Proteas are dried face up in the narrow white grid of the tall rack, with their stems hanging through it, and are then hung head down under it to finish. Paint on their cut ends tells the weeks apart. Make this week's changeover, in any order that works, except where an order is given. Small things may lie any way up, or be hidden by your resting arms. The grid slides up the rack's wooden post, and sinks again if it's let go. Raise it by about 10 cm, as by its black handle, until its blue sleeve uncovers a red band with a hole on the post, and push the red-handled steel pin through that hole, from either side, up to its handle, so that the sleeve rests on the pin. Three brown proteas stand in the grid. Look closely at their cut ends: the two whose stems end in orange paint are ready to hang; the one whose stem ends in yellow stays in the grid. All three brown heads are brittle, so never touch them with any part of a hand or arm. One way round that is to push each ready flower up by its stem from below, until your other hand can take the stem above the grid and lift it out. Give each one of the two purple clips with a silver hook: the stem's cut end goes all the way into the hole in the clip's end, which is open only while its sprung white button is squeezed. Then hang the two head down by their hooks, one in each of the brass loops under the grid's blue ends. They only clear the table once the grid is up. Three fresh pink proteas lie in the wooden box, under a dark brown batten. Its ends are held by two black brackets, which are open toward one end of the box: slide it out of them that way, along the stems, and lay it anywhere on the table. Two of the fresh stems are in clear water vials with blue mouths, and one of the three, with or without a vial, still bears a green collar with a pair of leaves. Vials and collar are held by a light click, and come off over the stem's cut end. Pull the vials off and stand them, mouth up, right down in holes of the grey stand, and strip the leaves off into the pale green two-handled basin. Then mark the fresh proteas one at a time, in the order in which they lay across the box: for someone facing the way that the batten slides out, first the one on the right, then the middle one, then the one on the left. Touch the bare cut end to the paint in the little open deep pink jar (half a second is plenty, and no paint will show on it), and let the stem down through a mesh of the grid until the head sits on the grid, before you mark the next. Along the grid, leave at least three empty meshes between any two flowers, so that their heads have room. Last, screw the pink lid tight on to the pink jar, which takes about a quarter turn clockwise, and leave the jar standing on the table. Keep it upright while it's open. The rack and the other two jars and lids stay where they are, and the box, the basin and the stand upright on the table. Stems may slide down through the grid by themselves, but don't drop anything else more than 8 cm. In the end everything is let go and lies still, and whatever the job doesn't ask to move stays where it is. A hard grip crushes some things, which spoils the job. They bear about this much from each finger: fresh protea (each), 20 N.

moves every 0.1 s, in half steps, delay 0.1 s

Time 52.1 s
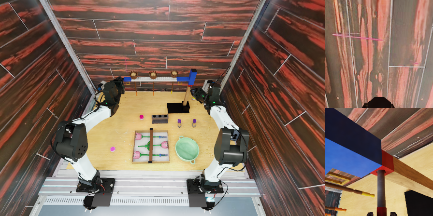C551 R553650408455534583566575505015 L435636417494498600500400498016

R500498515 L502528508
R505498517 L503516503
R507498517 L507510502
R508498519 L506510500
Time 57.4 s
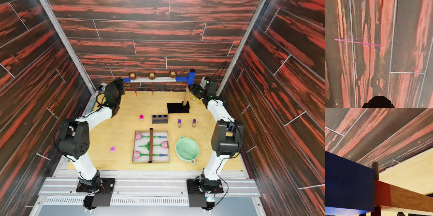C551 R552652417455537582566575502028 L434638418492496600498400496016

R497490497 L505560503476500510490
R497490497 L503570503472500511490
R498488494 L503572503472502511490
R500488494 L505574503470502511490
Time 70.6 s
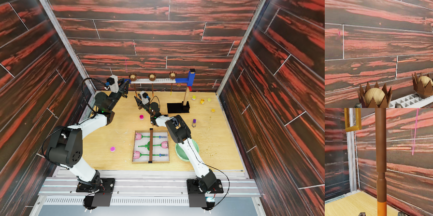C551 R456672415428474565567501574029 L451625401543470585589499455030

R497484503 L500528508489498505500
R497484503505504503500 L500526508489498505500
R497484503505504503500 L500526508489500505500
R499482502505504503500 L500526508489500505500
R498482501 L500526508489498505500
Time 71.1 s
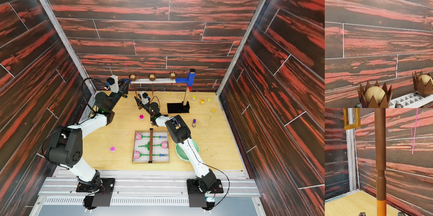C551 R456673415429474565567501574029 L451625401543470585589499455030

R498480501505502503500 L502526508489498505500
R498480501505502503500 L502526508489498505500
R498480501505502503500 L500526508489498505500
R498480501505502503500 L499526509489498505500
R498480501505502503500 L500526508489500505500
R498480501 L500524508489500505500
R498484501 L502522506491500505500
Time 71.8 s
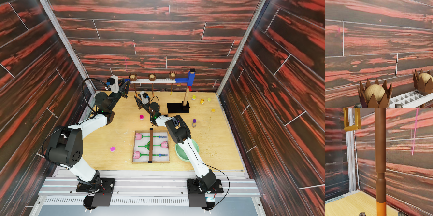C551 R456671415429473565567500574029 L451626401543472586589499455030

R500490500 L502520506493500504500
R500494500 L502518506493500504500
R500494500 L502518506493500504500
R500494500 L502518506493500504500
R500494500 L502518506493500504500
R500494500 L502518506493500504500
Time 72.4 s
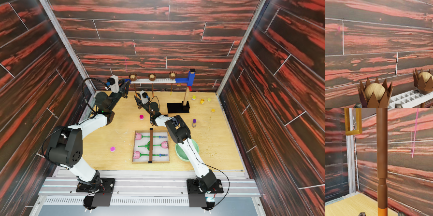C551 R456671415429473565567500574029 L451626401543472586589499455030

R500494500 L501516504495498504500
R500496500 L501512504
R502496499 L501506502
L499504502
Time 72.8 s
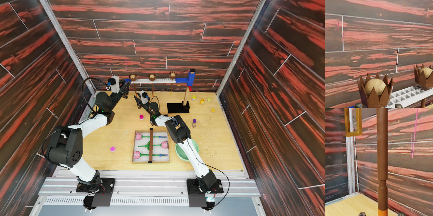C551 R455670415429472565568500574029 L451628401543475586589499455030

hold
R502498499500500500478
R502498499500500500478
R502498499500500500488
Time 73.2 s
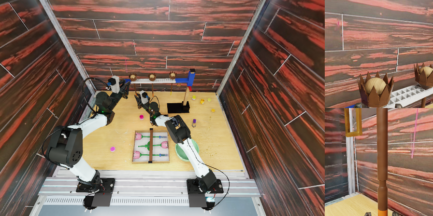C551 R455670415429472565568500574008 L451628402543475587589499455030

hold
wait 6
R503468497502500501500
R507440496
R508422493
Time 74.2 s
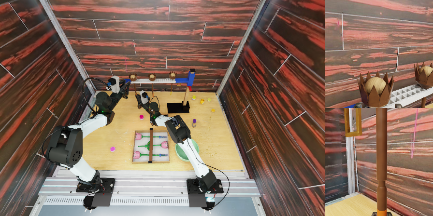C551 R456670415429473565568500574007 L451628402543475587589500455030

R508404493
R509378495508500506500
R509364495513500509500
R511374496511500507500
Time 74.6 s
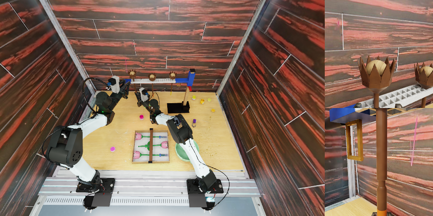C551 R456661415429473565568500573007 L451628402543475587589500455030

R514376498510500505500
R513378496508500506500
R510380493510500505500
R510396493510500505500
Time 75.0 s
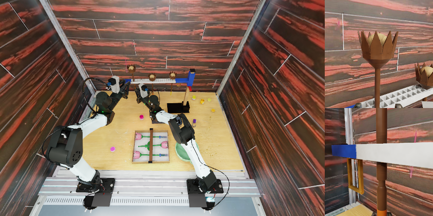C551 R456652415429473565568500573007 L451628402543475587589499455030

R508412493510500505500
R508426493508500506500
R509430495509500508500
R509442495508500506500
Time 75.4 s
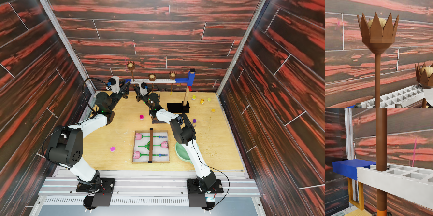C551 R456650415429473565568500573007 L451628402543475587589499455030

R507448496508500506500
R505456496506500505500
R505460496506500505500
R506466498
R506472498503500503500
R504478499
R504482499
R504480501
R504480501
R504480499
R504480499
R504480501
R504480501
R504480501
R504480499
R504480501
R504480499
R502480499
R502482499
R504482499
R504480499
R504480499
R502480499
R504482499
R502480499
R502480499
R502480499
R504482499
R504480499
R502482499
R502482499
R502482499
R502486499 L506500513
R502492499 L510500526
R502496499 L517500543
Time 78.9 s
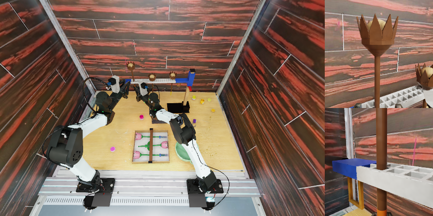C551 R456650415429473566568500573007 L451627403543474587589500455030

R502498499 L518504547
R502500499 L521504542
L518506526
R502504501 L517502520
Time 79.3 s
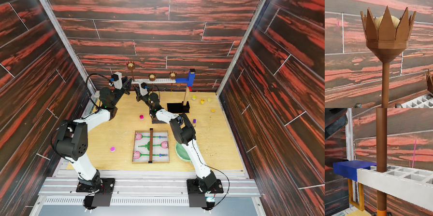C551 R456649415429473565568500573007 L453627411543475587590499456030

L516500518
L516498518
L516502518
L514506512
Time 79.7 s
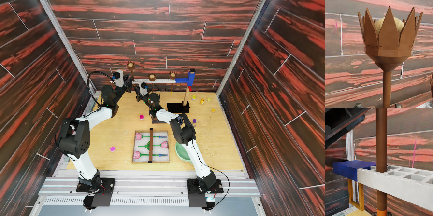C551 R456649415429473565568500573007 L455626414543474587590500456030

L514506512
L514504512
L515500514
L511502509
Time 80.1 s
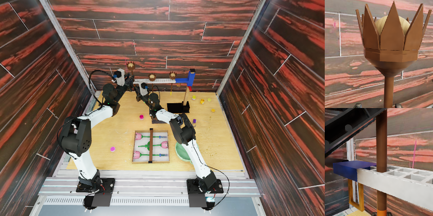C551 R456649415429472565568500574007 L456626416543474587590499456030

L510506505
R501504502 L509508501
L508508500
R501504502 L508506500
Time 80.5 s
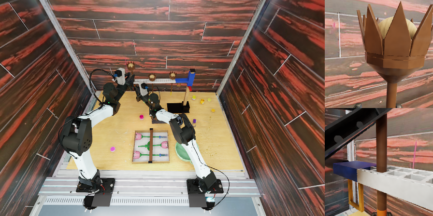C551 R456649414429471565568500574007 L456626416542475587590499456030

R501504502 L508506500
R501504502 L508506500
L508506500
R501504502 L508506500
L506506500
L504506501
L501504502
hold
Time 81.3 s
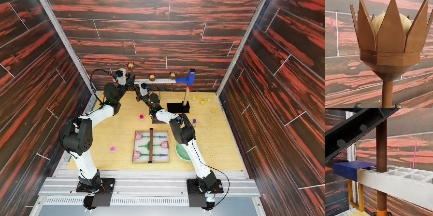C551 R456649414429471565568500574007 L457627416543475587590500456030

hold
hold
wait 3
L500500500500500500470
L500500500500500500470
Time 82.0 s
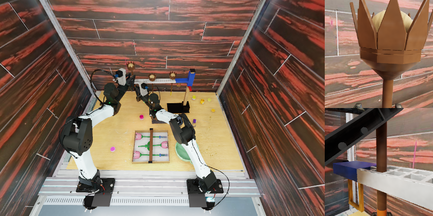C551 R456649414429471565568500574007 L457627416543475587589500455013

L498498501500500500487
L494498500500498500493
L494498500501498502493
L496498499501500502493
L494498500
L496498499
L496498499
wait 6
L496498501
L496498501
L496498501
L496498499
L496498499
L496498499
L496498499
L496498499
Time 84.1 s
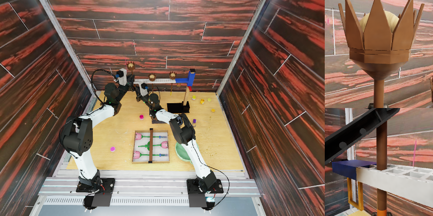C551 R456650415430471565568500574007 L458627416544476586589500454007

L496498499
L496498499
L496498501
L496498501
L496498501
L496498501
L496496501
L498498501
R500498500499500498523 L498498501
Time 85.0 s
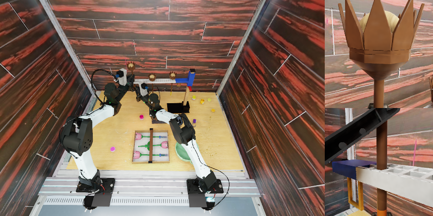C551 R456650415429471565568500574007 L458627416545476586589500454007

R501498502499500498523 L498496501
R500498500499500498514 L499496498
R497496497 L499494498
R502498487 L499494498
